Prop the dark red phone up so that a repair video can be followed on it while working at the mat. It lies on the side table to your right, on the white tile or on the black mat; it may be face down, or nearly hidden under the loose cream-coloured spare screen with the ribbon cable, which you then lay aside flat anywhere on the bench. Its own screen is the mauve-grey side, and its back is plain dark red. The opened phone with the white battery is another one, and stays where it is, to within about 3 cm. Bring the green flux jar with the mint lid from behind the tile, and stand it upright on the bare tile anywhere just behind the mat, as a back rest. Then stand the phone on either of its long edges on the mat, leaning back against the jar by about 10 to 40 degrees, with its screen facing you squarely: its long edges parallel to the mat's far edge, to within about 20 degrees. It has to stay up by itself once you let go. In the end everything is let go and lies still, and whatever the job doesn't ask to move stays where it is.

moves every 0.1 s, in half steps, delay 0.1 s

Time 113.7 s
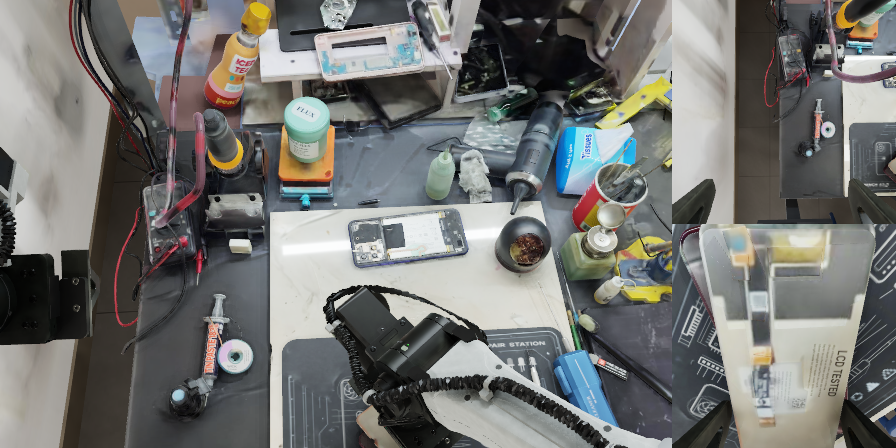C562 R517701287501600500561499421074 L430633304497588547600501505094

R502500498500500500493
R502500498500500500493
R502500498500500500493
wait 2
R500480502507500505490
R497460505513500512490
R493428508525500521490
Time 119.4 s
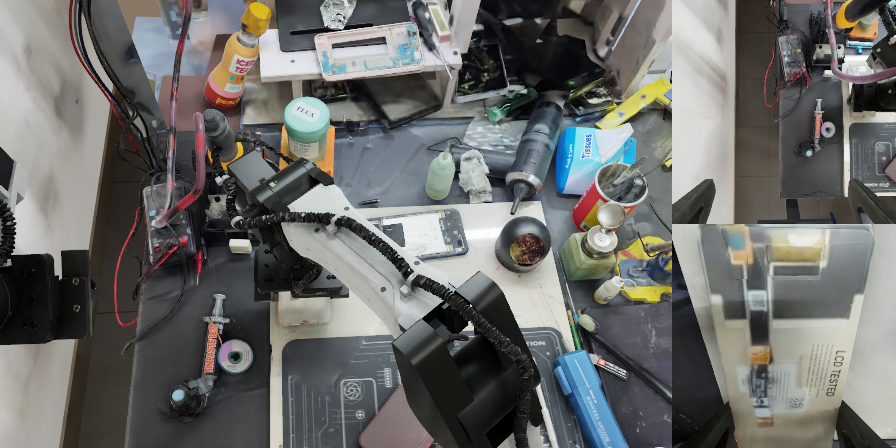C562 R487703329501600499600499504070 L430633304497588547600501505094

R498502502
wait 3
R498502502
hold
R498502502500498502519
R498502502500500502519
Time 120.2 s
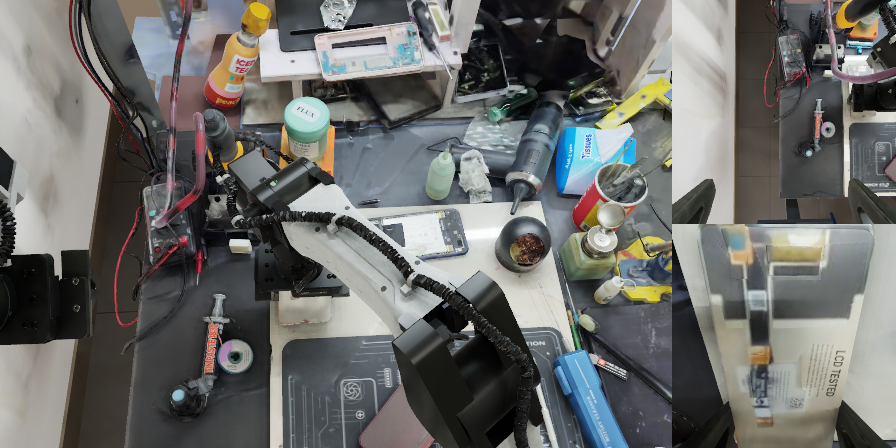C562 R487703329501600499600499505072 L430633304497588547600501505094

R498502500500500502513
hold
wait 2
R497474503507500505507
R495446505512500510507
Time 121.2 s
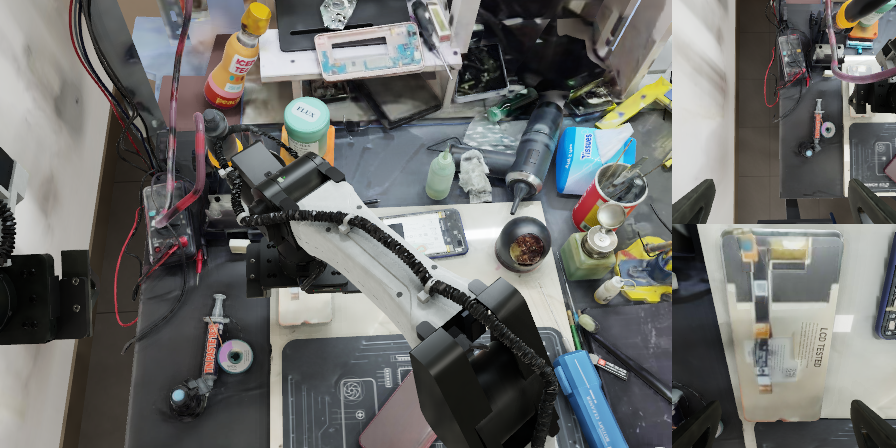C562 R488694328497600505600503504093 L430633304497588547600501505094

R555378449524540527500
R553416452520544524500
R543446460515540523500
R543464460513540524500
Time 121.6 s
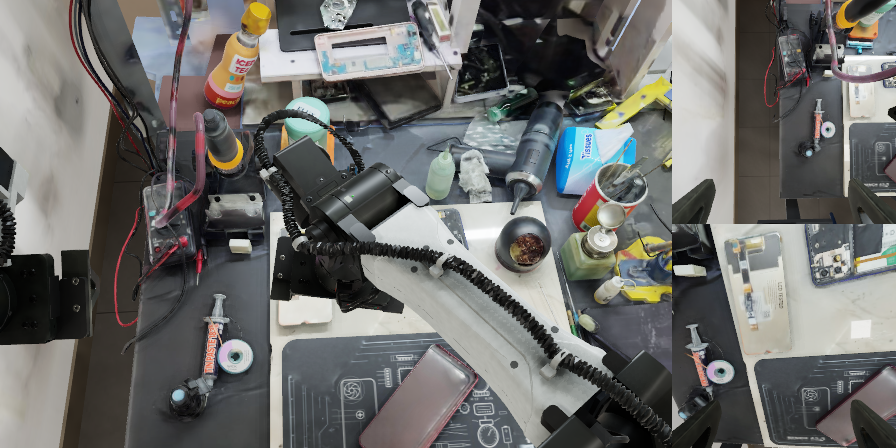C562 R498677319490598514599512490093 L430633304497588547600501505094

R544468458515542523500
R542468458515540523500
R540474457516540525500
R542486456516542525500
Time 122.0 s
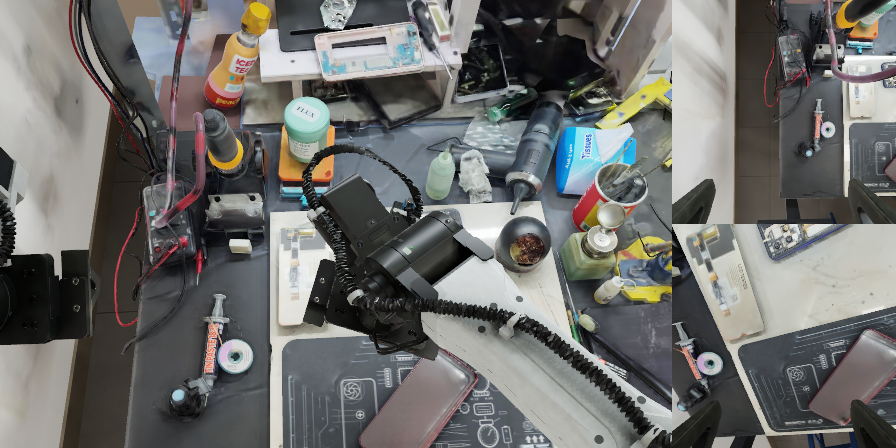C562 R507675309487598518595517473093 L430633304497588547600501505094

R544496456513540524500
R540506459511540524500
R537516463511540522500
R537528461509540521500
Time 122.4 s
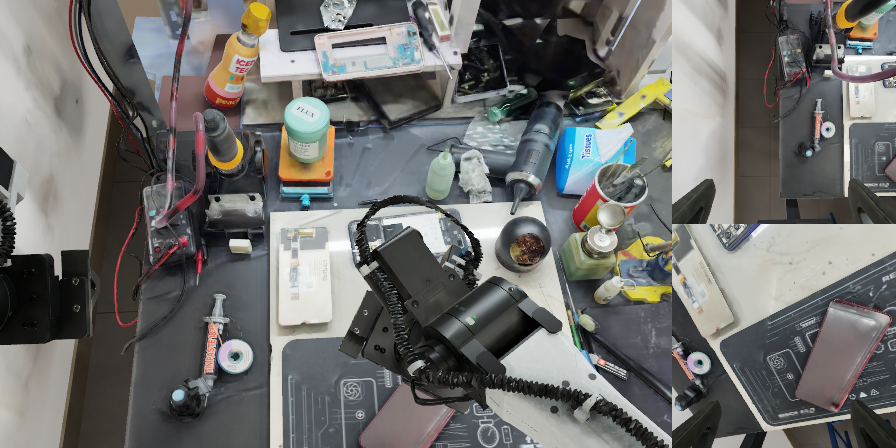C562 R516678299485596522587523457093 L430633304497588547600501505094

R520516477508530519500
R514526487503526512500
R507536494499522506500
R510548490495520503500
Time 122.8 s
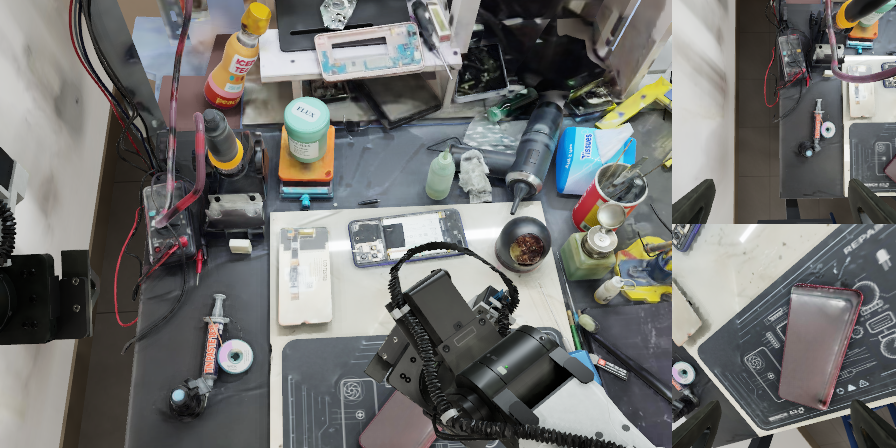C562 R521683293486597522580524446093 L430633304497588547600501505094

R509542492495518503500
R502538500494514499500
R498536502493510497500
R497534503493506497500
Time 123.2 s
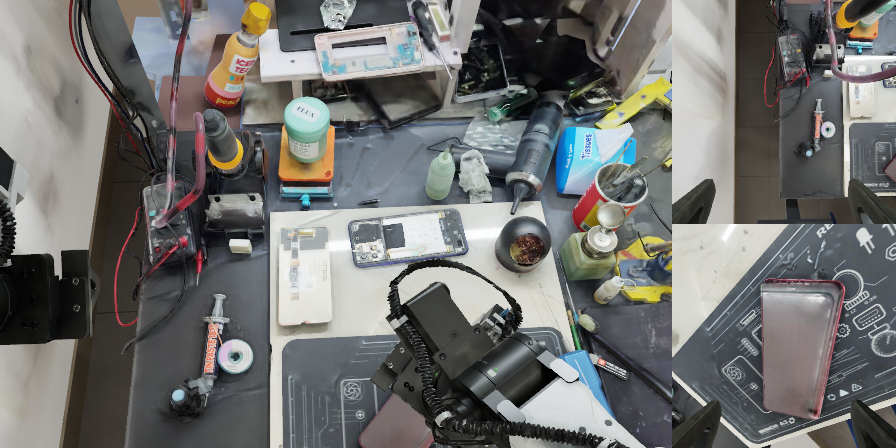C562 R523690291490598516577518439093 L430633304497588547600501505094

R497528503496504499500
R497522503498504498500
R498520502498504498500
R498520500498504498500
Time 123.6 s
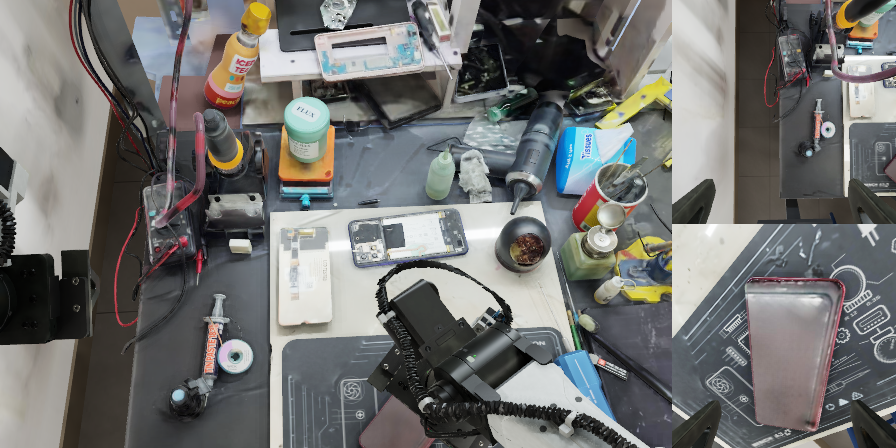C562 R523695290493599511578512438093 L430633304497588547600501505094

R497520503498504498500
R497516503
R497510503
R495502505503504503500
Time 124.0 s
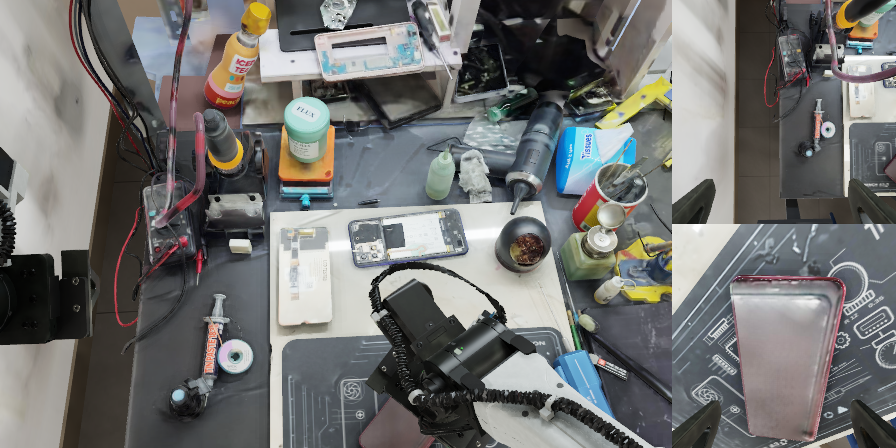C562 R523698290496600508578508438093 L430633304497588547600501505094

R497502503503504503500
R497502503503504503500
R497500503503504503500
R497500503503504503500
R497500503503504503500
R497500503503504503500
R497500503503504503500
R497500503503504503500
hold
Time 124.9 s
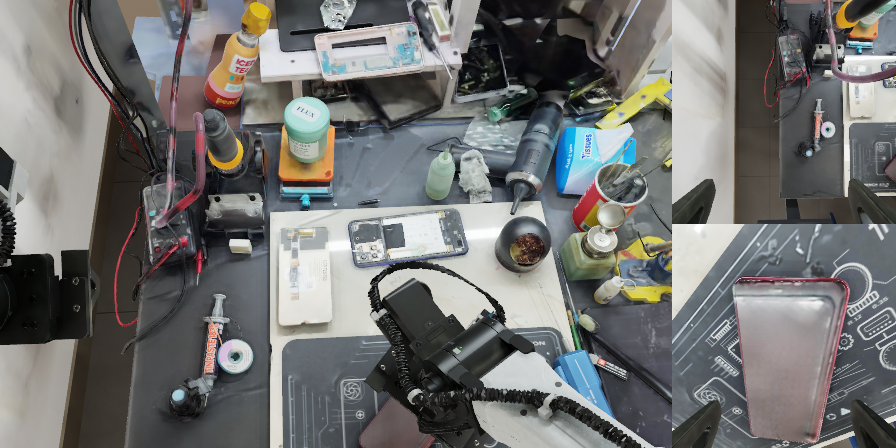C562 R523698291495600508577509437093 L430633304497588547600501505094

hold
hold
hold
hold
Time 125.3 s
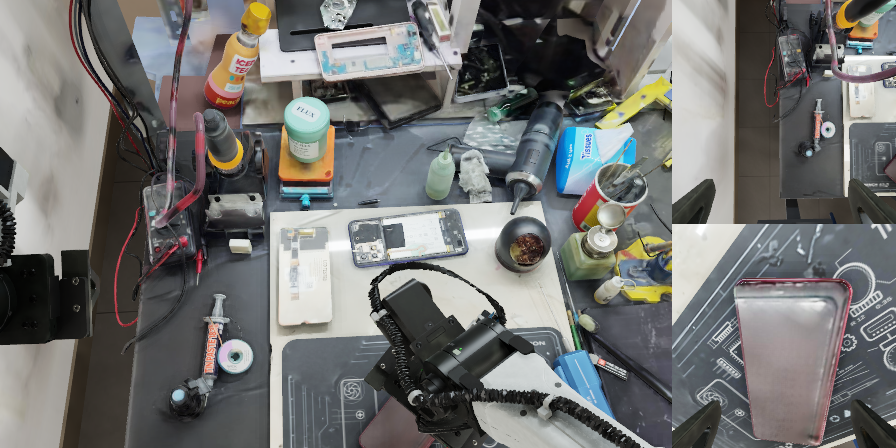C562 R523698291495599509576510436093 L430633304497588547600501505094

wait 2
R498504502498502498500
R499512506495502497500
R501526506490502494500
R501538506485502489500
R499538506485502489500
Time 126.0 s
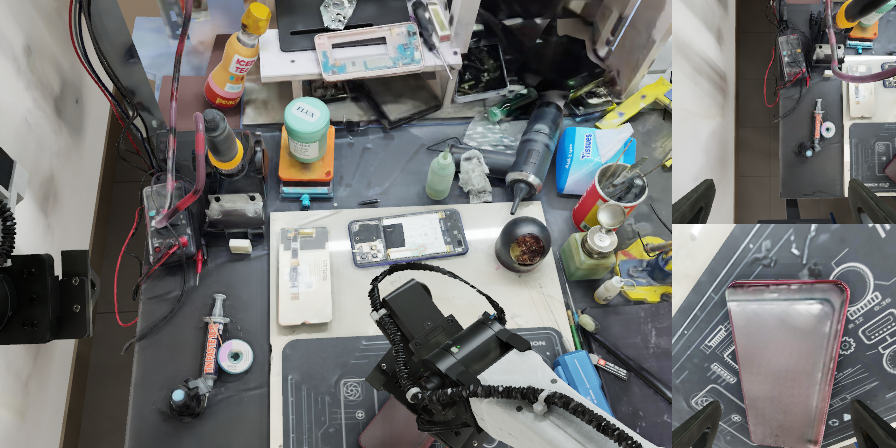C562 R523700291497600506576507435093 L430633304497588547600501505094

R496528509488500492500
R491514514493500495500
R491512514
R492512512495500497460 L514508509509500496482
